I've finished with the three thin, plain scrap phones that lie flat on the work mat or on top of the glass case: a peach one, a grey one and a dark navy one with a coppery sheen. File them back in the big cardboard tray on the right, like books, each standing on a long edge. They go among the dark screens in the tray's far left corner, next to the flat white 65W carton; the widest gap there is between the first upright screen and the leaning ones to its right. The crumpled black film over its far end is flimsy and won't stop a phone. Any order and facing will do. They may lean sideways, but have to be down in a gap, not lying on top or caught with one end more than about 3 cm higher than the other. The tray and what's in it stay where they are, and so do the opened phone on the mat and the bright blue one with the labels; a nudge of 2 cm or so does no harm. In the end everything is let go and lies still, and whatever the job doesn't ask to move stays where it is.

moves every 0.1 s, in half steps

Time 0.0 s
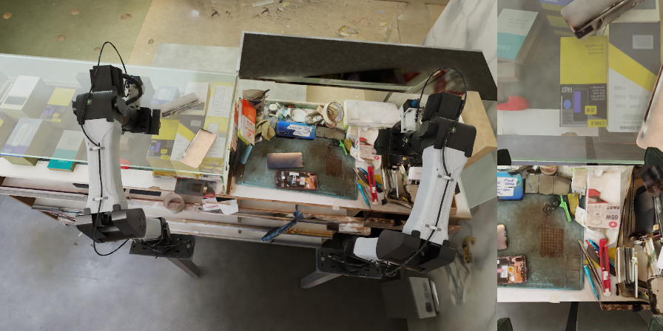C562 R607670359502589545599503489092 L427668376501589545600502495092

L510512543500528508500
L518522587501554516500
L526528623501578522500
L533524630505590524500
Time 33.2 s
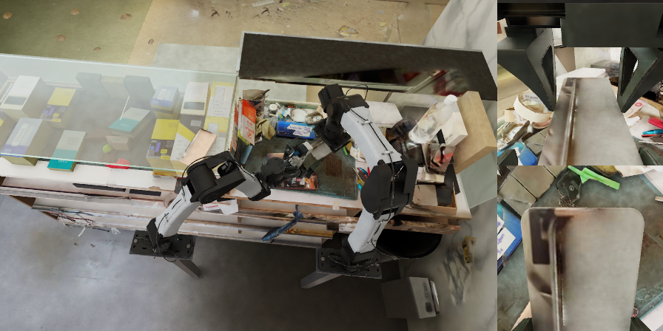C562 R575707384513597519556509417063 L563707379580495559560504420083

L506502494
L504502494
L504502494500506500460
L504502494500504500460
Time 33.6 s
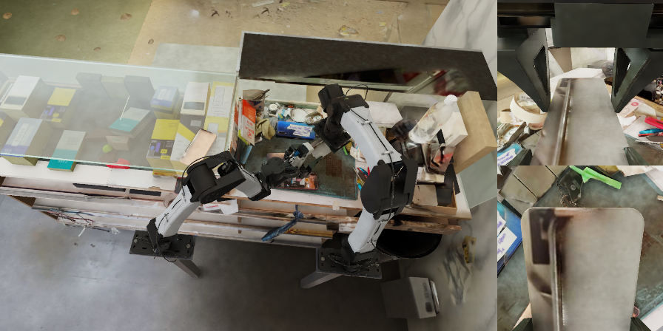C562 R575707384512597520556510417063 L563707379582495558558504419061

L502502496500502500460
L500500500500500500460
L500500500498500500460
L500500500500500500460
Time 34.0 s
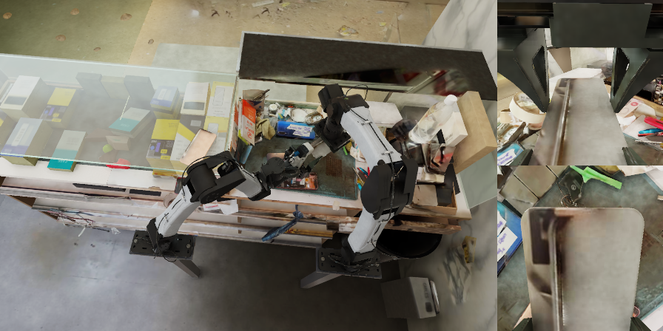C562 R575707384512597520556510417063 L563707379582495557558504418060

hold
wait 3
R502502498498500498529
R502502498498500498529
R502500502500500500515 L500496500
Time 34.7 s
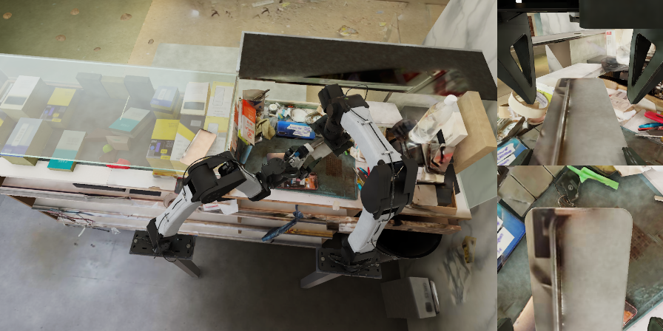C562 R575707384513597519556509417091 L563709379582497558558505418060

L500484500
L500484500
L500484500
R494486498502500498500 L500484500
R490474496502502496500 L500484500
R488462491502502494500 L500484500471504477490
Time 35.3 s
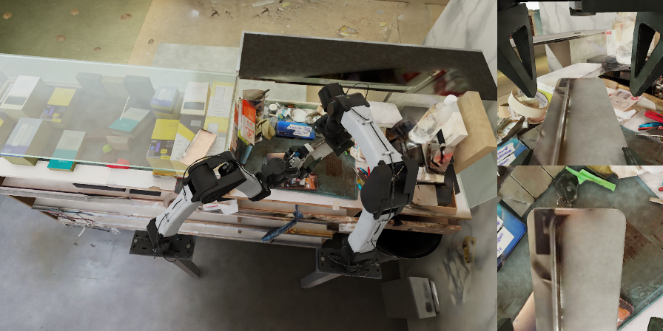C562 R575705383514597519556508418091 L563709379582497558558504418060

R484458491504502492500 L500486500442506457490
R481462489506504490500 L500486500417508440490
R479466485509506488500 L500486500403510431490
R477466483509506486500 L500486500398510427490
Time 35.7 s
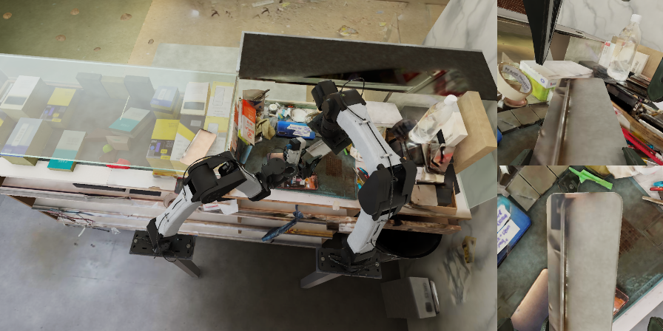C562 R572700381518596520558506419091 L563710379582498557553467422060

R479462481511508487500 L500486500396510425490
R487470489510508491500 L500486500394510425490
R496480496508508494500 L500488500394510425490
R502490498506508496469 L500488500394510425490
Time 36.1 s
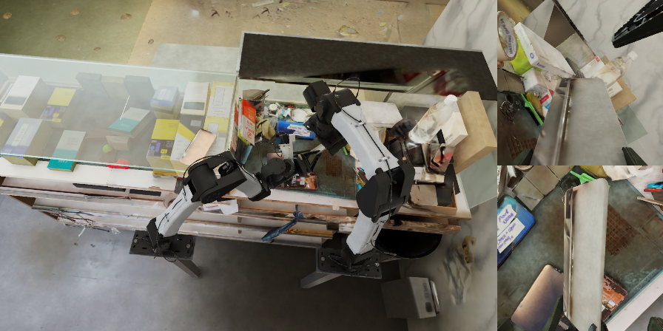C562 R569696379524594523558505418083 L563709378583497555526414456060

R502492498504506498469 L500488500394510425490
R500494496504504500463 L500488500423508444490
R500494496502504500477 L500488500452504466490
R498496496502502500489 L500488500477502481490
